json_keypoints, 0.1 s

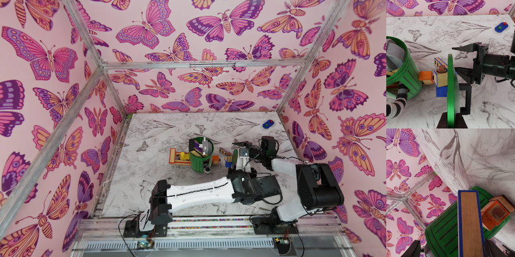R 357 -157 109, 46 81 -36, -66 4 -75, 62. L 190 -117 259, 82 -13 -55, -12 -99 5, 9. Camera -105 73 888, 62 0 -78, -2 -100 -1
{"right": {"points": [301.1, -253.6, 152.9, 384.0, -158.5, 140.1, 329.8, -155.1, 78.3]}, "left": {"points": [91.0, -101.5, 325.3, 188.0, -130.9, 259.5, 191.4, -102.5, 258.1]}}

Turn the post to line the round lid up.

{"right": {"points": [293.9, -248.4, 137.5, 375.7, -152.2, 126.1, 320.6, -147.2, 66.0]}, "left": {"points": [91.8, -97.5, 336.6, 191.5, -123.4, 274.3, 193.7, -103.6, 272.8]}}
